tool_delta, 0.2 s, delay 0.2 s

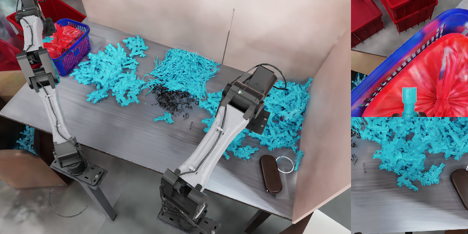R 197 692 468, 17 89 43, 91 3 -42, 92. L -579 811 1008, -23 77 60, 93 0 36, 18. Camera 1001, 0 83 56, 100 0 0

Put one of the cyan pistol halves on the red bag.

R500500500 L476500525501496500486
